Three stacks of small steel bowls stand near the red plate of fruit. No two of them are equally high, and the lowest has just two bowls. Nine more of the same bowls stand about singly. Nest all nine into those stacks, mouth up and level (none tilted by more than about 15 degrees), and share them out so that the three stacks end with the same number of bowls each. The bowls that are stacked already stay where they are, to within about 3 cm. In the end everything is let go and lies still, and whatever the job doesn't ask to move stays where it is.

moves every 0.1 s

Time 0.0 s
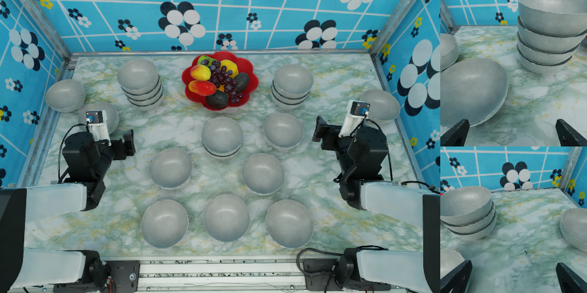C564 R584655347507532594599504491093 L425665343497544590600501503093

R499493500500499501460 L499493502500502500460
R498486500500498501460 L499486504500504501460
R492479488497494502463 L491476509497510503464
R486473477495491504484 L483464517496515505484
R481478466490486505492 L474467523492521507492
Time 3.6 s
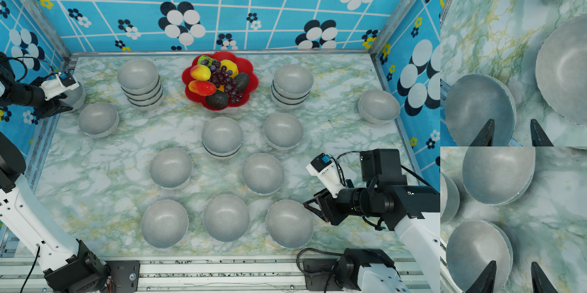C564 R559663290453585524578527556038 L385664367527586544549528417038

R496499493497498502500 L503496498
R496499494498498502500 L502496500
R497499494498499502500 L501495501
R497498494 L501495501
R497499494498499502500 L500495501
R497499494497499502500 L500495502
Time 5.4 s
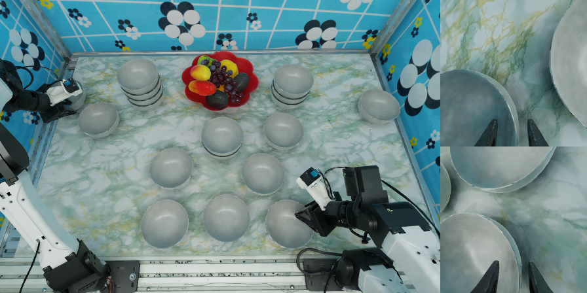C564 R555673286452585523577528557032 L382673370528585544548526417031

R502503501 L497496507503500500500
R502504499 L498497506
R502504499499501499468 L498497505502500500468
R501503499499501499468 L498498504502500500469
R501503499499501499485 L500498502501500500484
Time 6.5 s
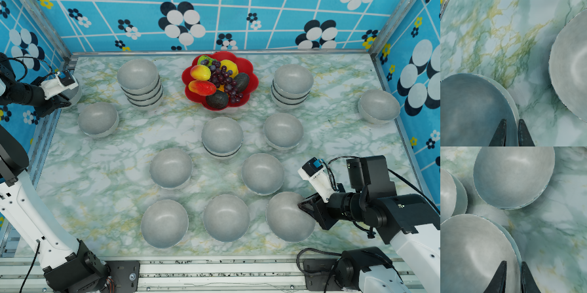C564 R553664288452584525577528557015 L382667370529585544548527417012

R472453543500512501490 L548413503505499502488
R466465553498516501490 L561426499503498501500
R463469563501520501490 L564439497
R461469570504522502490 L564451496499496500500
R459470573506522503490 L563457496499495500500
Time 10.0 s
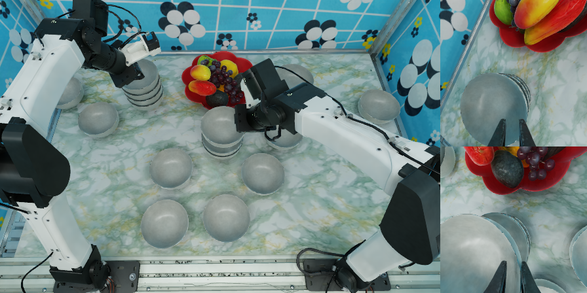C564 R516651341467587537594528520015 L448638372528586542547525416014

R496515514507500500490 L483485502501498501524
R497519511505500500490 L475479502501499500500
R497516508504499500490 L459482503502498500500
R497510507504499500490 L449493502501498500500
R497504506504499500523 L446511500499499500500
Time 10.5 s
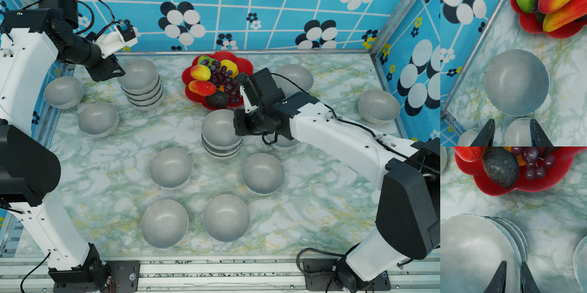C564 R516657343467586540594527520016 L432632373525585546554527421037

R499503505503499500523 L446519501499500500500
R499503502501499499519 L450525501499501499500
R501503498 L451530503499501499500
R503491498499499499500 L452533505499500499500
R506478499499498500500 L452536506500500499500
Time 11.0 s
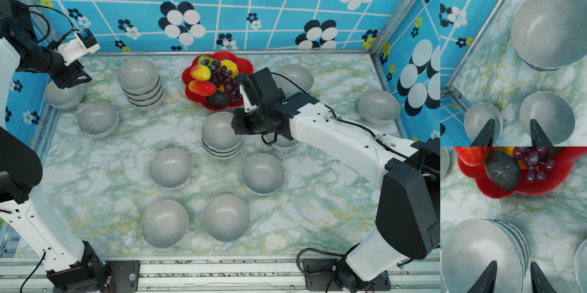C564 R516657343467585540594527520037 L408638372521586547561527425037

R498465490499495500500 L453539506500500499500
R487452482500491501500 L454540506500500499500
R472457460498485500500 L456544507501501499500
R459466441495479500500 L459548506501501499500
R452490428490474497500 L469550505500502499500
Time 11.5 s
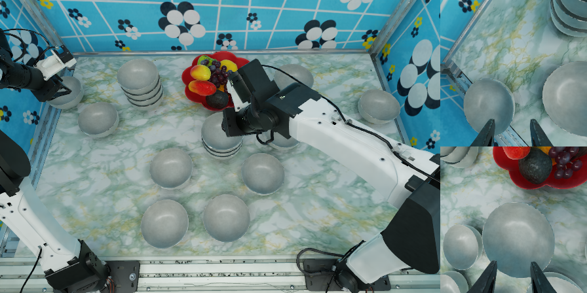C564 R508645335463586536592527529037 L389649371518586548565526429037

R452507426487473495500 L478550505501502499500
R455515429487472494500 L491541506501503499500
R455520431488471494500 L499533506502504499500
R456526433489472493500 L502521508502504499500
R456528433490473494500 L503514506502504499500
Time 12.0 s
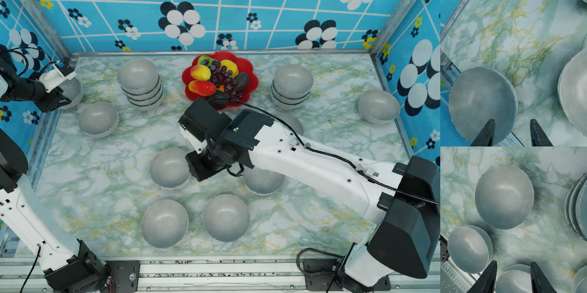C564 R489650307461592510578527557037 L382662371517586548566526430037

R463534444492477495500 L503508505501503500500
R470540454493482496500 L504504504
R483534474495488498500 L505505502
R490526487497492499500 L505505502
R497516495498495500500 L504505502
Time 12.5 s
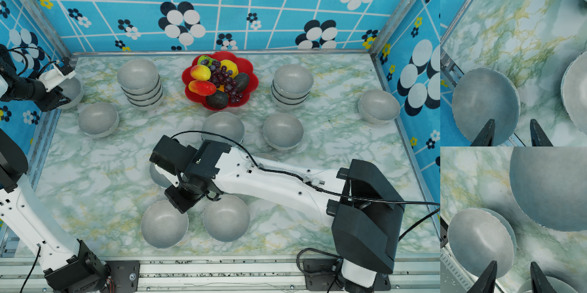C564 R477663290466594495565528570037 L382661372517585550566528430037

R499510496499497500500 L505505502
R502505499 L505505502
R504501501499500499500 L504505502
R504500501 L505505502
R503500499 L505505502
R503500499 L505505502
R503500499 L504505502
R503500499 L504505502
R503500499 L504505502
R503500499 L504505502
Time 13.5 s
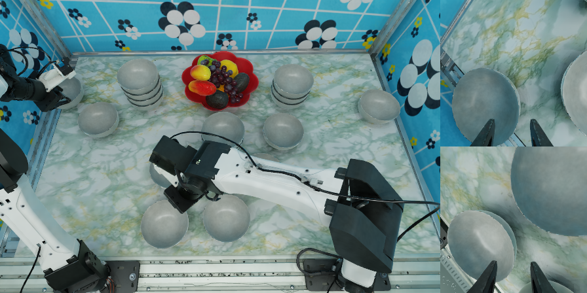C564 R477663290465593495564528571037 L382661372517585550566528430037

R503500499 L504505502
R502500499 L504504502
L503503502
L502501501
L501499502
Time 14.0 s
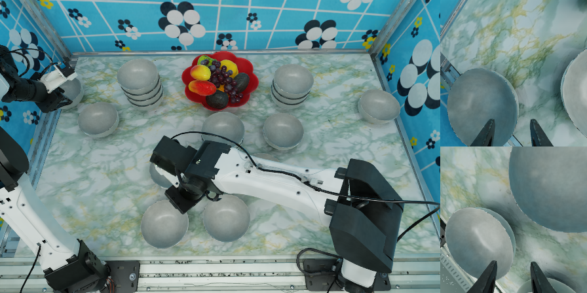C564 R478664290466594494565528571037 L382663372518586549565527429037

L501498502
L501498502
L501499501
hold
hold
L502500501
L502500501
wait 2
R497515495501500499500 L502516503
R493531491 L504532505499499499500
R492539489 L503540506
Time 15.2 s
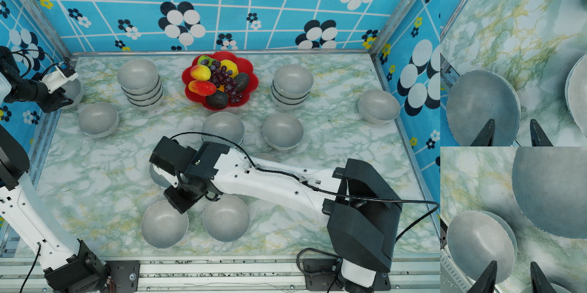C564 R476664290464593495564529571037 L382664373518585549565528429037

R494545488500501497500 L502543505
R497532492501502498494 L500529504
R497517498502502499494 L499514503
R499509500502502500500 L500504502
R501507500 L501503500
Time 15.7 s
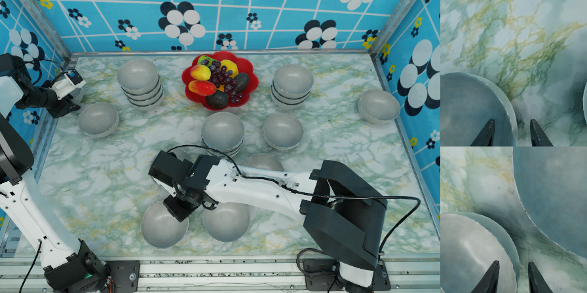C564 R475673287465594493563528572032 L382674375519586548564526428037

R502508499 L501504498
R503508499501502498500 L501504498
R503508499501502498468 L502504498499499500494
R503507498501502498468 L502505498499499500494
R503504499501501499484 L501504498499499500465
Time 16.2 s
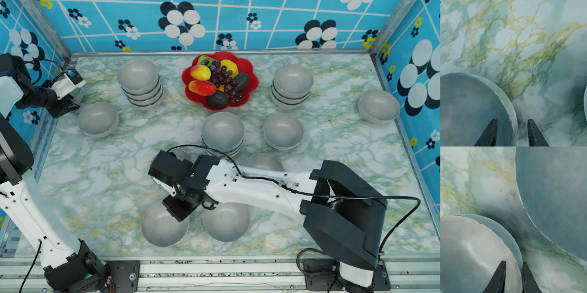C564 R474673287465593493563529572017 L382674375519585548564527428032

R502500499501501499484 L501503498499499500468
R500483501502503501484 L500500497499499500483
R497467503503504503490 L499496497500499500483
R507447515503510503490 L499496497500499501483
R516429528503516504490 L499496497
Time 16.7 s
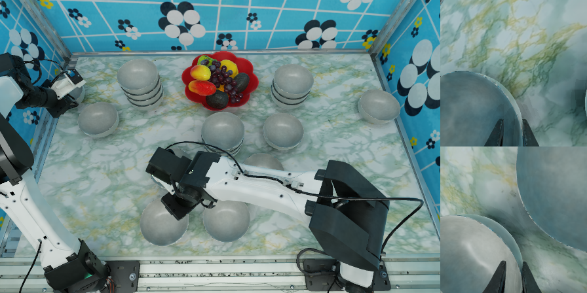C564 R474670288466594494565528571017 L382674375519585549564527428018

R532426542503523504490 L499476501502499501490
R545432553503528502490 L498457505505500502490
R554448556501532500490 L510434504505501503490
R556458554500533499490 L521416503506502504490
R556465554500533499490 L542409498505504503490
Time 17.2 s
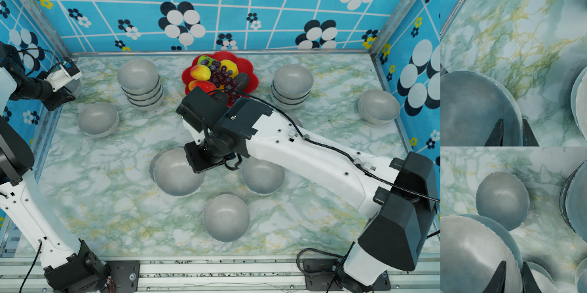C564 R491646311463592509585530543016 L385663376520585548563527427018

R556465555501533500490 L559406495505505503490
R556473559501532499490 L570414492504505503490
R556482561501530499490 L573426490503504502490
R547499553501524498490 L573439488502503502490
R538518544500517498490 L572447488502502502490
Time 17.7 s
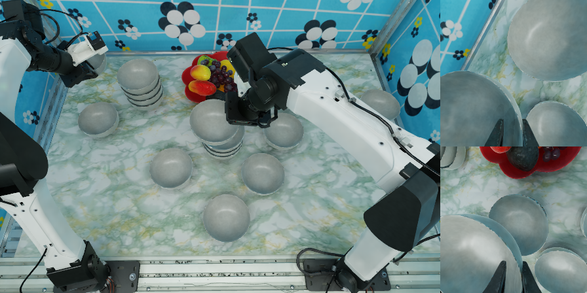C564 R512639336469592522595530507016 L416640376526584547552529419018

R521526525499511497490 L573453489502501502490
R508522513500507499490 L574455490504500502490
R500513505501504500490 L563470494505498502490
R498507504502503500490 L550484496506496501490
R498503501501502500490 L523491499506494501490
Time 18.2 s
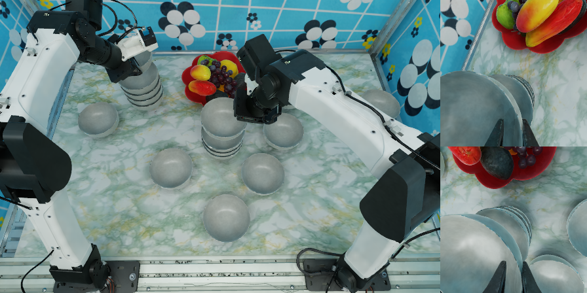C564 R516644340472593522596528501016 L448635373531586541544526414018

R499503497500501499490 L503494503507493502490
R499503497 L491487507508493502490
R499503497 L491480507509494502490
R499503497 L491484504506495501490
R499503497 L491491500503496501490
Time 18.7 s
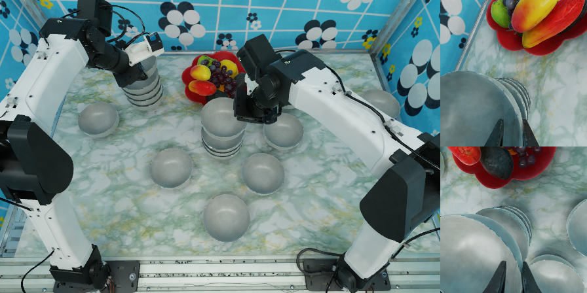C564 R516644340472594522596528501016 L449639373530586541546525414018

R499503498 L491491500503496501490
R499503498 L491491500503496501490
R499503497 L491491500503496501490
R499503497 L491491500503496501490
R499503497 L492491500503496501490
R499503497 L492490500503496501490
R499503498 L495487501504497502490
R499503498 L496486501505498501490
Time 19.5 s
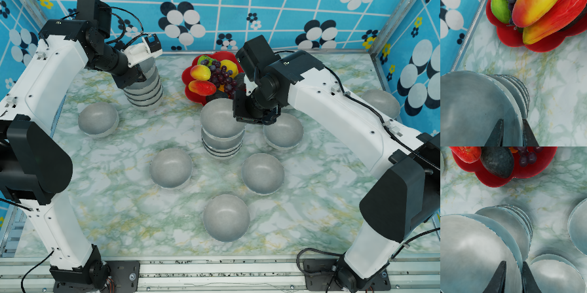C564 R516645339472594522596528501016 L448640372529587540547523415018

R500502499 L497486501505498501490
L497486501505498501490
L497485502505499501490
L497486503505499501490
L497486503505499501490
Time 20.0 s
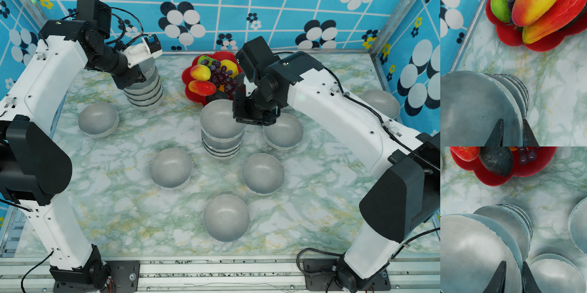C564 R516645339473594521596528500016 L448640372529587540548523415018

L497486503505499501490
R499499501 L497486503505499501490
R499498502 L497486503505499501490
R499497502 L497486503505499501490
R500497502 L498489503504499501490
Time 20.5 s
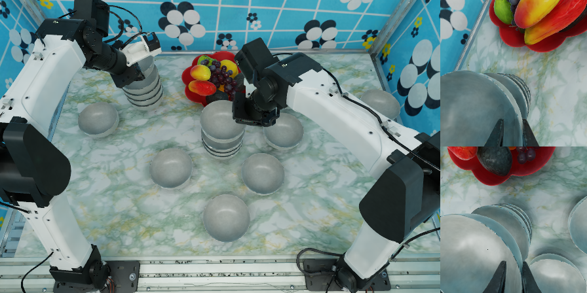C564 R516646338473594521596527500016 L448637372528586542548526416018

R500497501 L499493502
R500497501 L499498502
R500497501
R500497501
R497500506502500500490 L500507503499500498490
R494502510503500499490 L500512505497500497490
R494511509 L501514506499500497490
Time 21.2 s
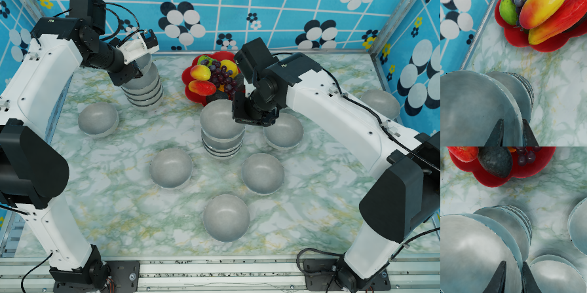C564 R516646339474594523596527500016 L446636373527585544549528417018

R496520506501500498490 L503515506501501496490
R498520505 L506517505501502496490
R499519503 L506517502500502497490
R499513503499500499522 L505510502499501497521
R500510502499500499522 L505508500499501498521
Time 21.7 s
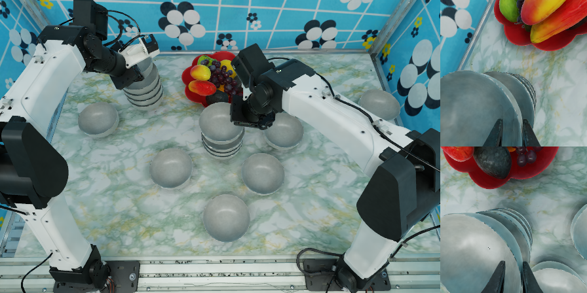C564 R515649340474594524596526501027 L446640374528585545549528417029

R502508500498500499519 L505512497496501498518
R504507497496500498500 L504517494493501499500
R506495496496500499500 L507504492494501499500
R508483495496499500500 L509491489494501499500
R513473491 L501481484495501499500
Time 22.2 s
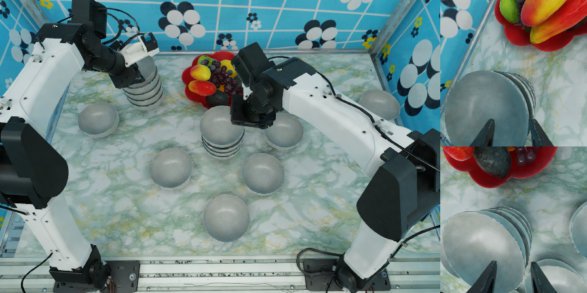C564 R515648340475594523597526500037 L446638374528585545549528418038

R517466487 L492476479496502498500
R532480472499499501500 L474495464496502499500
R543492460 L459509454496502499500
R550510452 L452528448497503499500
R548519456500498502500 L454537454499504499500
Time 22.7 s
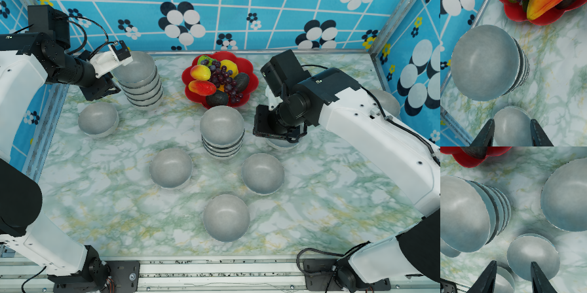C564 R531645326475594522597526498037 L431636358525586545553527419038

R541528462501497503500 L461548461501506499500
R538533465502497504500 L465553466502507499500
R529535473503496504500 L475556475503507499500
R522536480503496504500 L483555483503508499500
R510531492502496503500 L496548493502508498500
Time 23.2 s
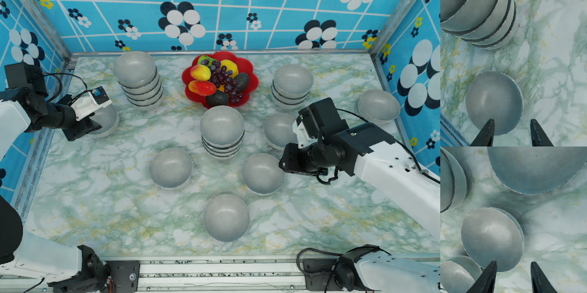C564 R547660311474594521596527497037 L415655344524586545552528419038

R503527499501496502500 L502541498500507497500
R497514504501496502500 L506529501500506497500
R497508504501497502500 L507525500497505496500
R498502502 L508519497496503496500
R500500500499499500500 L508515496495503497500
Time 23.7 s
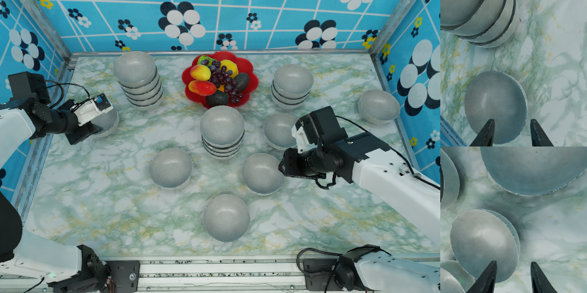C564 R547663312473593524596528500037 L414659346524584549549533419038

L508515494494502496500
L508516494494502496500
L508516494494503496500
L508516494494503496500
L508516494494503496500
L508516494494502496500
L508516494494502496500
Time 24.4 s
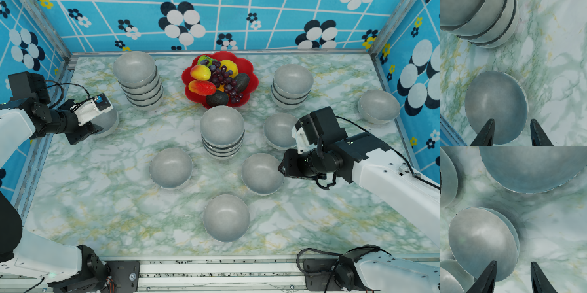C564 R547664312473594523596527500037 L414658346524584549549533420038

L508516494494502496500
R499498502 L508516494494503496500
R499499501 L508516494494503496500
L508515494494503496500
L508515494494502496500
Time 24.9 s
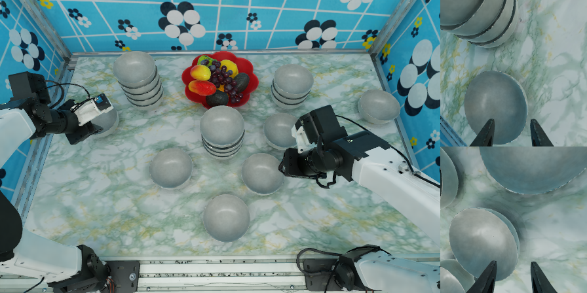C564 R547663312473594522596528500037 L414659346524584549549533419038

L508514494494502496500
L508514494494502496500
L508514494494503497500
L508514494494503497500
L508514494494502496500
L507514494494502496500
L507514494494502496500
L508514494494503497500
R497515499 L505530496494503497500
R495529499500500499500 L502545498493502496500
R492538498 L501553499493502496500
R491537498 L501553499494502497500
R493521502502502499494 L501535500497502497493
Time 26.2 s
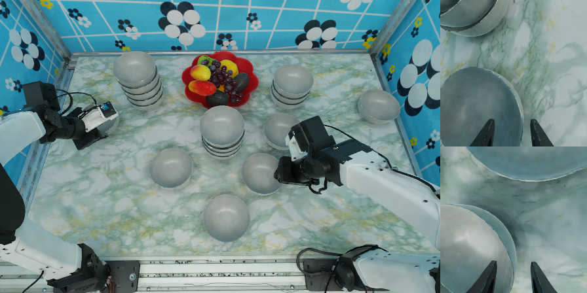C564 R545674310473595518596527500036 L413670346525586545550529418037

R496509506504502500494 L502521500499503498493
R499503505503502499500 L503514498498502498500
R500503502 L505514495497502497500
R502504499 L506515493496502497500
R502504499 L506515493496502497500
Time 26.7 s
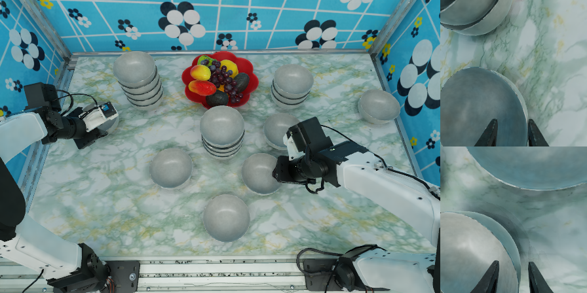C564 R544674312472594521596528500032 L413671348524585547549531419031

R501504499501501499468 L506514493496502497468
R501503499501501499468 L506514493496502496468
R501501499501501499483 L507511494496502496489
R500498500501501500483 L507508495496502496489
R499484504503502501483 L507492499499502497489
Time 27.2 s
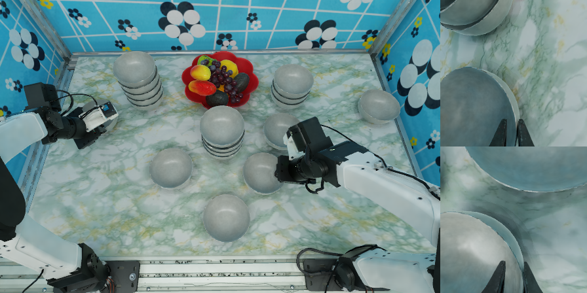C564 R544674312472594521596528500018 L413671348524585547549531419011

R499471507505503501490 L506477503502503498490
R510452516505509501490 L505457503502503498490
R520437525505514501490 L505438502503503498490
R533441536502520500490 L508426501502503497490
R541452540498523499490 L511426496500503497490
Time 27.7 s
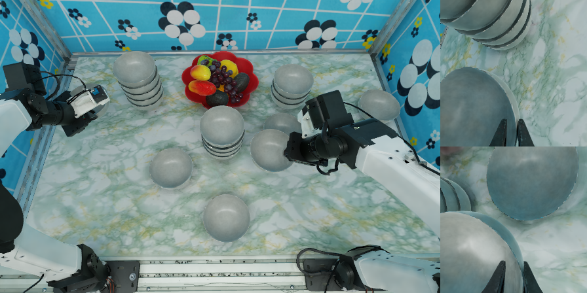C564 R549655323473591531594531489018 L412652351523582552549536420011

R542465544496526498490 L516437496495502496490
R540472548495528498490 L521449496491502496490
R534474553496529498490 L531456504491501496490
R531472558498530499490 L541464511490501496490
R527475561499530499490 L549481520489500496490
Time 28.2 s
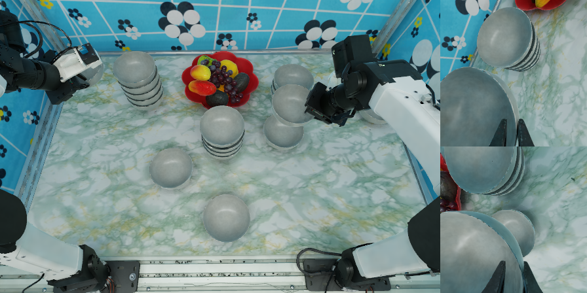C564 R562643347485593535585530457018 L420625357525581553546538420011

R525479561499529499490 L551492526489498497490
R520486558499527499490 L552504530490497498490
R516491557499525499490 L552509534492496498490
R507501547499521499490 L546515532493495499490
R501509539499517498490 L540518530494495499490
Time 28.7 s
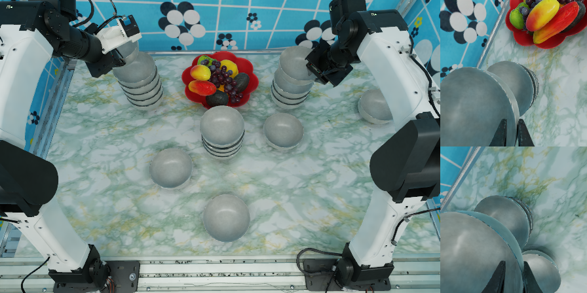C564 R566640372494592538570531436018 L442623370528582549546533418011

R499515521499512498490 L524521520495495500490
R500516511499509498490 L511522513496496500490
R500508504501506498490 L503517507497497501490
R500503503502504498490 L501513507
R501502500500502498490 L501514502497499500490
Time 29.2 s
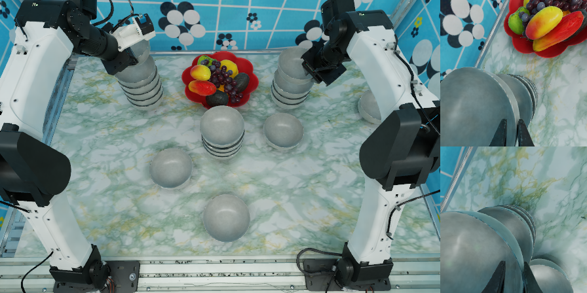C564 R566645375497594535565529430018 L447626373527584548548531418011

R501500497499501498490 L501515499495500500490
R501499498 L501515499495500500490
R501499499 L501514499495500500490
R501498500 L501514499496500500490
R501498501 L501513500496500500490
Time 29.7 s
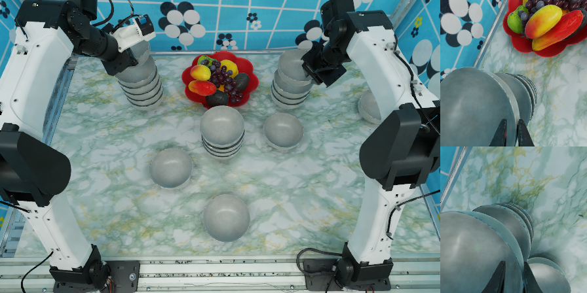C564 R567646374497594534565527429018 L447626373527584547548531418011

R501498501502502498490 L501513500496500500490
R501498502502502498490 L501513500496500500490
R501497502502502498490 L501513500496500500490
R501497502502501498490 L501513500496500500490
R501497502502501498490 L501513500496500500490
R501497502502502498490 L501512501496500500490
R501497502502502498490 L501511501497500500490
R501497502502502498490 L501506500
R501497502502501498490
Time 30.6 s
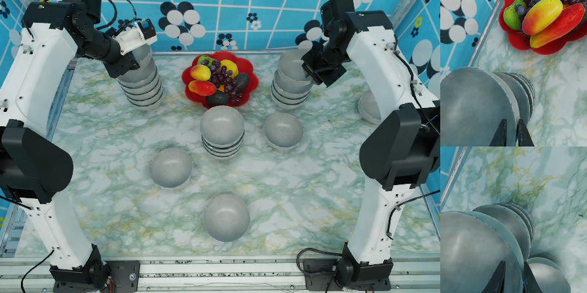C564 R567646374497594533565527429018 L447630373527586544548528417011

R501497502502501498490
R501497502
R502502502501501497490 L501498501507500502490
R503506503500500495490 L501497502513500505490
R502506504502500496490 L501497503514500505490
R501506506503500497490 L501486508516500504490
R500507505503499498490 L501482510514500502490
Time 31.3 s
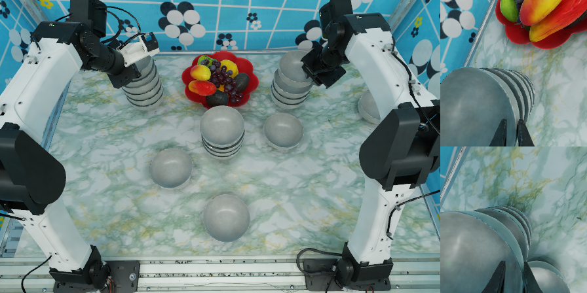C564 R568648375499594534565526429018 L446636372524585547548532418011

R500503505503499498490 L501485509511500502490
R499501504503499498521 L501486506508501501527
R499500502502499498521 L501486503506501501527
R499504499499499498518 L501491500503500500521
R498508495496499499500 L501496496500500500500
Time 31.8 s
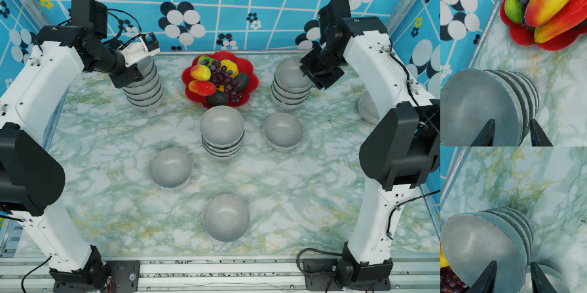C564 R567649376499594535565527429037 L446637373523583550548535419037

R502495492497499499500 L502485493
R504481490 L504473489501499501500
R515469488499504498500 L509472478498500499500
R525460487501508497500 L514472468497501496500
R549475478502517495500 L519482449492501493500
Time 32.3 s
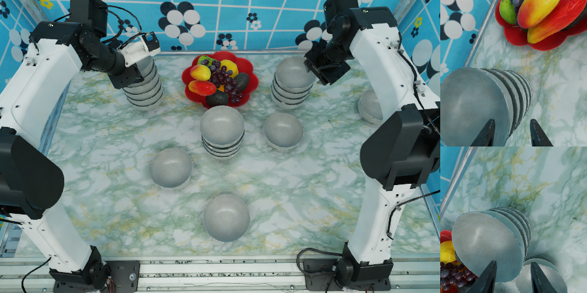C564 R569643375500594535564527428037 L447634370524585547548532418037

R569485471503525493500 L522492434487501491500
R580494466505532492500 L524507425481501488500
R582498472508536490500 L525515425477501486500
R578506477509537489500 L524524428475500485500
R576511479509538488500 L524529430474500484500
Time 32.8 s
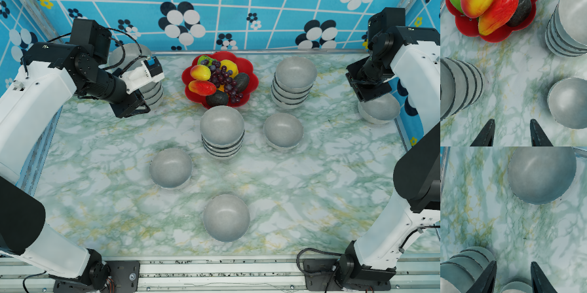C564 R597645362520593531536523410037 L454637346534589530551509414037

R575522480508538487500 L521542443474500484500
R576529479506538486500 L518551456476499483500
R566532482505532487500 L513553473480500485500
R556533485505527488500 L511553486485501487500
R536531492503519491500 L507541497490501490500
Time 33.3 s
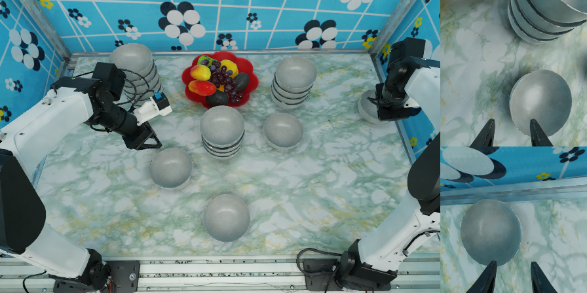C564 R624659353543588521497525403037 L459659330549587503551475418037

R521528496502513493500 L505530498493501492500
R512516499501508495500 L505513498497501494500
R509508498501505496500 L505505497498502495500
R505501499500503497500 L504500495498502497500
R501498499499501498500 L502498494498502498500
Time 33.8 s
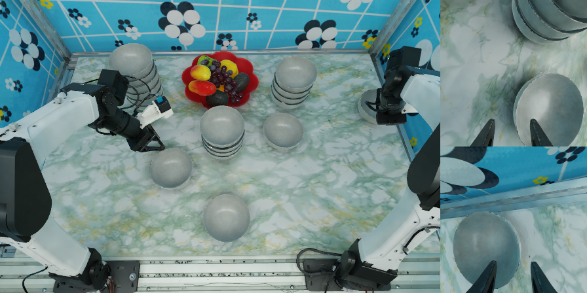C564 R626663354546586521491528404037 L460663331552586503550472418037

R501499497 L502498493497501498500
R502499497498501498500 L502498493497502498500
R502499496498501498500 L502498493497502498500
R502499496498501498500 L502498493497502498500
R502499496499501498500 L502498493497501498500
R502499496498501498500 L502498493497501498500
R502499496498501498500 L502498494498501498500
R503499496499502498500 L502498494498501498500
R503499496499501498500 L502498494
R503499496498501498500 L502498494
R502499496498501498500 L502498494
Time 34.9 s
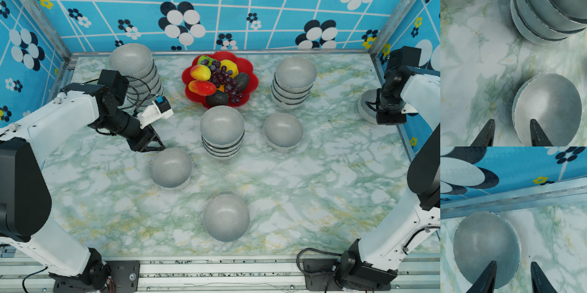C564 R626663354546586521491528404037 L460663331552585502550471418037

R502499496499501498500 L501499495
R502499496499501498500 L500499496
R502499496498501498500 L500499497
R502499496498501498500 L500500498
R503499496498501498500
R503499496499501498500
R502499496498501498500
R502499496498501498500
R502499496499501498500
R503499496498501498500
R502499496498501498500
R505515499498501498500 L503515494499500501500
